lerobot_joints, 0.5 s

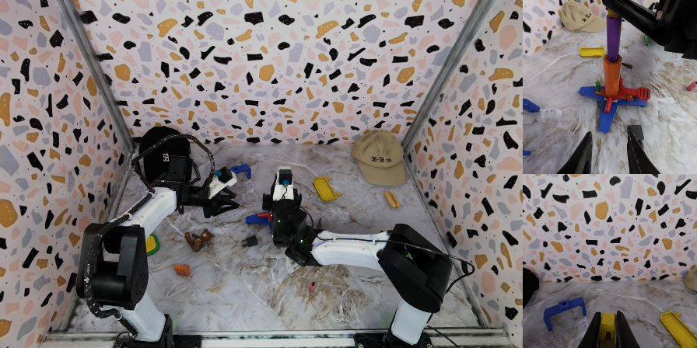R joints 54 104 58 45 53 2, 385 -6 237, 100 0 1, 0 -100 -1, 13. L joints -6 96 65 -28 54 51, 358 128 166, 22 -85 -48, -96 -27 3, 32. Camera -139 70 867, 65 -3 -76, -2 -100 3
{"right_j1.pos": 54.0, "right_j2.pos": 104.0, "right_j3.pos": 57.6, "right_j4.pos": 45.3, "right_j5.pos": 53.2, "right_j6.pos": 1.6, "right_grip.pos": 14, "left_j1.pos": -5.6, "left_j2.pos": 95.7, "left_j3.pos": 65.0, "left_j4.pos": -28.3, "left_j5.pos": 54.4, "left_j6.pos": 50.9, "left_grip.pos": 34}

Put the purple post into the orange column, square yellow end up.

{"right_j1.pos": 54.0, "right_j2.pos": 106.3, "right_j3.pos": 55.3, "right_j4.pos": 49.9, "right_j5.pos": 52.7, "right_j6.pos": 1.1, "right_grip.pos": 0, "left_j1.pos": -5.6, "left_j2.pos": 95.7, "left_j3.pos": 65.0, "left_j4.pos": -28.3, "left_j5.pos": 54.4, "left_j6.pos": 50.9, "left_grip.pos": 35}
